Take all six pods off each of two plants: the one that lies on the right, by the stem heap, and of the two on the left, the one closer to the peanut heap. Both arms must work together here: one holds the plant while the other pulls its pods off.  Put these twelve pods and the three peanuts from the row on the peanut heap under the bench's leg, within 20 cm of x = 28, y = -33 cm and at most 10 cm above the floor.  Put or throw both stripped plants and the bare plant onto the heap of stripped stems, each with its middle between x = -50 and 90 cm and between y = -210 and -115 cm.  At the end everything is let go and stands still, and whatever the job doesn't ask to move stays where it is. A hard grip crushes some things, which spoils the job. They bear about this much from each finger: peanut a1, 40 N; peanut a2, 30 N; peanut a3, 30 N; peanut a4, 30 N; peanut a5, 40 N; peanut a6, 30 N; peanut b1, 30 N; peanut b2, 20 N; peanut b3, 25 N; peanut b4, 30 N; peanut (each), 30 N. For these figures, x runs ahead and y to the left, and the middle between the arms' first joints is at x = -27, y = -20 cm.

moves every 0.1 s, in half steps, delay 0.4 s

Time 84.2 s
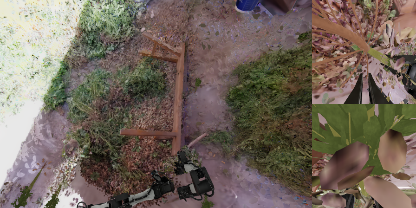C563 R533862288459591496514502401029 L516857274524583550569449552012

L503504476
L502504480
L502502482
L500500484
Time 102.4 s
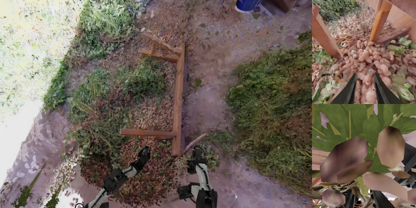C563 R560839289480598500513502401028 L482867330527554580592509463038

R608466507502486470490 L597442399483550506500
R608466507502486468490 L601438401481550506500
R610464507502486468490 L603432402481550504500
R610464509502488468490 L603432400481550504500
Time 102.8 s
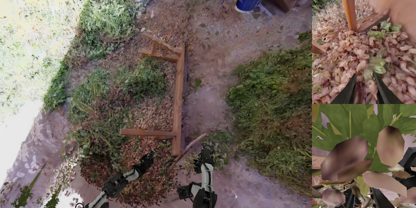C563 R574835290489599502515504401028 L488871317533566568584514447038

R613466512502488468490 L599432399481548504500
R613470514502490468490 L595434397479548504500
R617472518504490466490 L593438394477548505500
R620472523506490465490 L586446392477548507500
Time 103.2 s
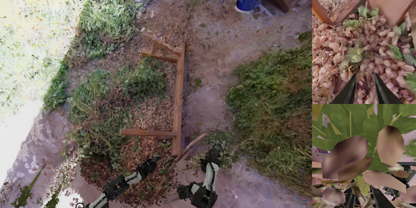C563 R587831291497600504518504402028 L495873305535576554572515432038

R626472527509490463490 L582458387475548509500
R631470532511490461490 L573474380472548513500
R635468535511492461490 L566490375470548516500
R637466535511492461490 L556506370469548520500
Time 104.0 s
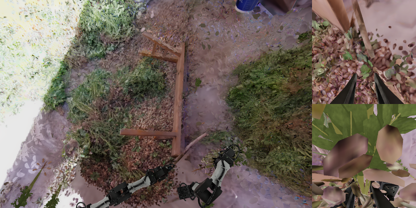C563 R610827293510599505524502403028 L514866285539587530546510412038

R643460532511496457490 L543536413486518502500
R643456532511496457490 L539526424486514498500
R645454532511496457490 L536502438489510495500
R645452530512496455490 L534480452489508493500
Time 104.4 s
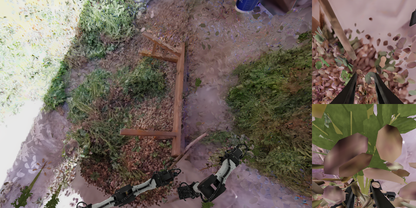C563 R624826296517598508527503404028 L520872274533593517532506405038

R645452530512496455490 L531472457489508491500
R645450530512496455490 L531472457489508491500
R647448530512496455490 L528476455489508493500
R648446528512496455490 L528476455489508493500
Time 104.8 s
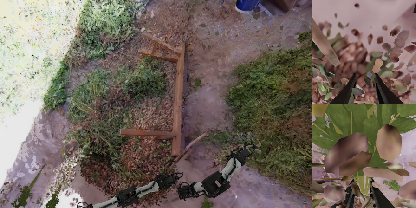C563 R639824299525596512530504405028 L522881268529595514527506404038

R647448530513498455490 L525478459491508493500
R645448530513498455490 L518482470493506495500
R645454534513498455490 L508486485494502497500
R645458536515498456490 L504488500
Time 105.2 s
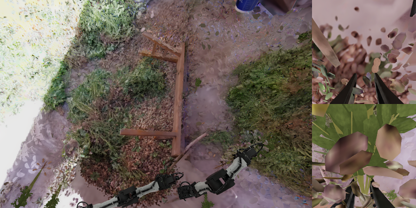C563 R653823302533593515533503406028 L524880267530594513527504404038

R645460538515498456490 L503488506
R645460538517498456490 L501490508
R646458540518498454490 L501492508
R646454540520498454490 L501492506
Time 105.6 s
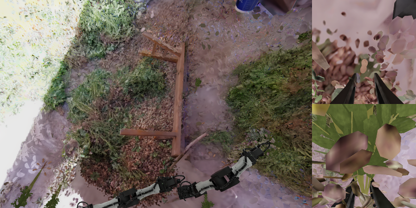C563 R667823304540590517535502407028 L526879262532594508524500403038

R646454542520496454490 L502492504
R646452542520496454490 L504492502
R644450542520496454490 L504492502
R642450539520498454490 L502492502
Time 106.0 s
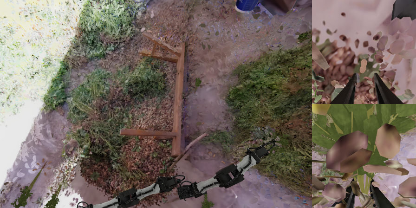C563 R681826308546586519537501407028 L526879261532594507524499403038

R642448539520498454490 L502494502
R635448535519498456490 L502494502
R613444528519498460490 L502494502
R600442522517498462490 L502494502
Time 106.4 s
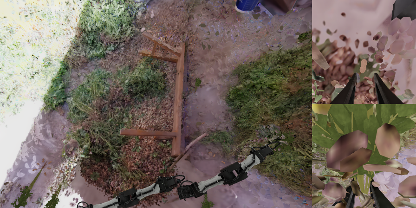C563 R693829312552582523539501408028 L526879261532594507524499403038

R594440522517498462490 L502494502
R594438523517498462490 L502494502
R586440521516500464490 L502494502
R581442516514500465490 L502494502
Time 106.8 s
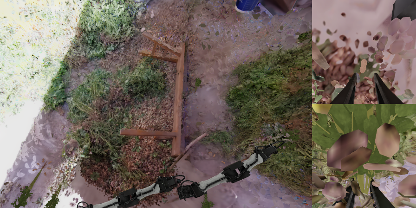C563 R707832316558577527540501408028 L526879261532594507524499403038

R573440513514500467490 L502494500
R571440511514500467490 L502494500
R568442508514500469490 L502494500
R566444508512500469490 L502494500
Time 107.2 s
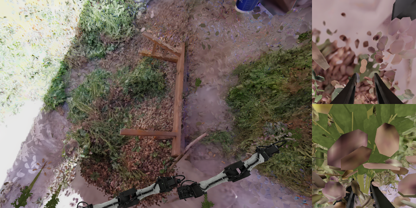C563 R713832318561574529541502409028 L526879261532594507524499403038

R562446507512500471490 L502494500
R554448505511500473490 L502496500
R548448504511502475490
R544446501511502475490
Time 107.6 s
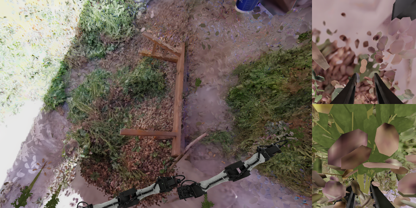C563 R717832320563571530542502409028 L526879261532594507524499403038

R544446501511502475490
R544446501511502475490
R544446501511502475490
R544448501509502475490
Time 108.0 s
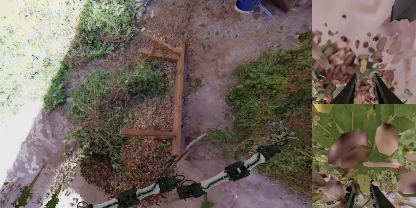C563 R719832320564570531542502409028 L526878262533594507524499403038

R537452507509500477490
R529462510508500481490
R521474513506500485490
R513482510503500490490
R509488507503500494490
R503494506
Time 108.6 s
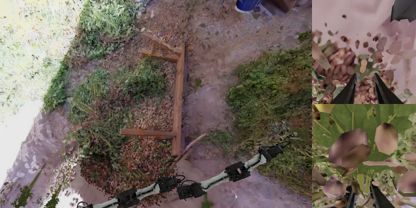C563 R722828319568566532541501409028 L526878262533594507524499403038

R500498504
hold
hold
hold
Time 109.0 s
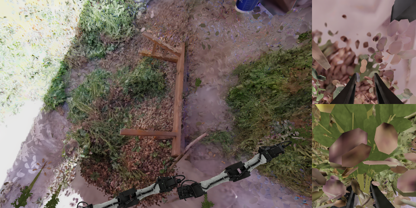C563 R725825320571562533541501409028 L526878262533594507524499403038

R498502498500500500540 L504504502500506500500
R498502500500500500540 L505508505500510500500
R492496497500500502540 L513516510502518500494
R481498492497500506524 L519528512502526500494
R462478481497500508519 L509546509500524504500
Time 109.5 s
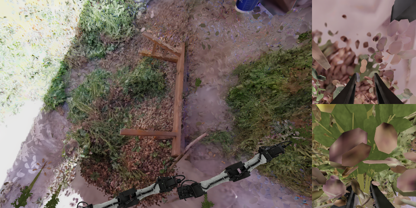C563 R725825320571561533541501409032 L526878262533594507524499403038

R449456476497500508508 L488578503495518511500
R454438478 L465598494492512519500
R462410483 L461594489492508519500
R462418483 L469576490494508515500
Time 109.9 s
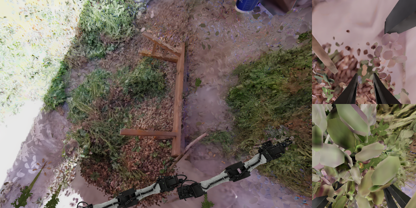C563 R726825320573560534541501409086 L533871264540591509518502402033

R456442483 L475566493495506511500
R458458483497500506500 L475566493495506511500
R462470483497500506500 L475566493495506511500
R464476484497500508500 L475562493495504511500
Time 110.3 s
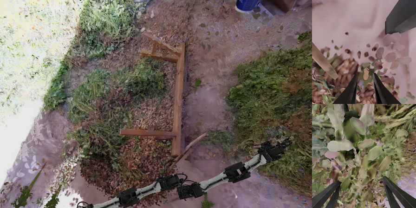C563 R722820319572561534541501409090 L533875264539592507515502401033

R466478484497500508500 L480548496495502509500
R466476484497500508500 L488524499
R464478484497500508500
R462476483497500508500
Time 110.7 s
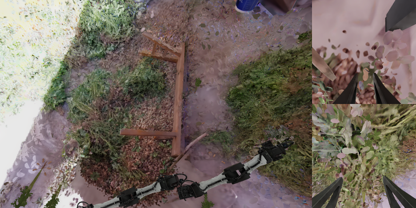C563 R718812317573559534541501409090 L531878264537593506513501401033

R462478483495500509500
R465484486495500509500
R467490486495500509500
R467496486495500509500
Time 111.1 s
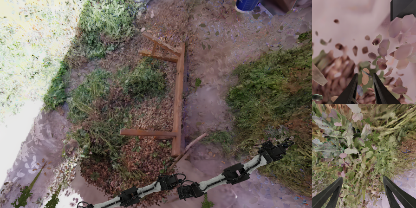C563 R717810317574558534541501409090 L529883263534594504512500401033

R470496484495500509500
R470496484495500509500
R471492486495500509500
R475494489497500508500
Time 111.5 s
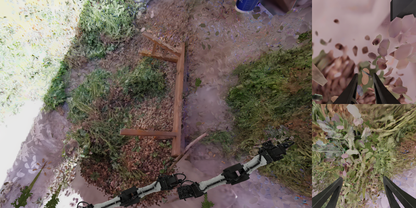C563 R717808316574558534541501409090 L529883263534594504512500401033

R483498492497500506500
R489510495497500506500 L504498500
R494516497497500506500
R498516498
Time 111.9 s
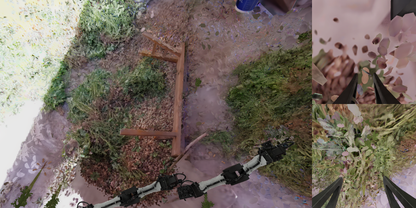C563 R714807315573559534541501409090 L529883263533594503512499401033

R500510500
R502508502
R504506500
R504506500
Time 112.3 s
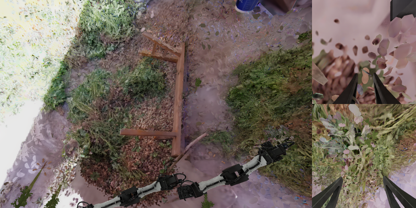C563 R713806315572561534541501409090 L529882263534594504512499401033

R504506500
R502506502
R504506500
R502506502
R504504500
R502504502
R502504500
R502504502
R502504500
R502504500
R504504500 L500504500
R502504502 L500508500
R502504502 L500512500
R502504500 L500516500
R504504500 L500518500
R502504500 L500522500
L500526500
R502496500 L500500500
R502494500 L500500500
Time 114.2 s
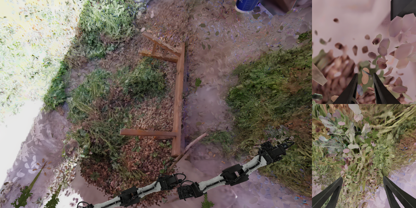C563 R712806314571562533541501409090 L529883263534594503512499401033

R502494500
R502494500
R502494500 L498502500500500500495
R502494500 L498502500500500500495
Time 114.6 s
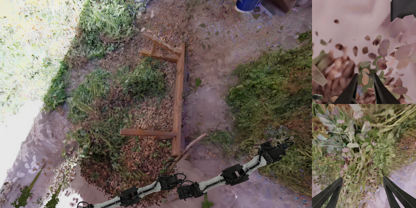C563 R712807314571562533541501409090 L530883263534594504512500401033

R502494502 L498502500500500500494
R502494502 L498502500500500500494
R502494500 L498502500500500500494
L498502500500500500494
L500502500500500500494
L498502500500500500494
